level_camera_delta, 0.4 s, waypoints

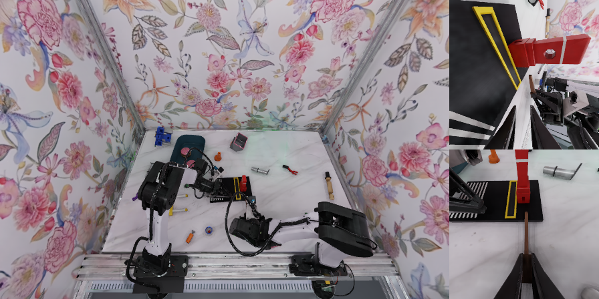R 115 849 321, -6 66 75, 100 2 6, 13. L 22 835 405, 89 42 -20, 38 -90 -20, 22. Camera 882, 1 77 63, 100 -1 0

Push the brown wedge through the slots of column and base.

R498512511497497496487 L498503501498500498501
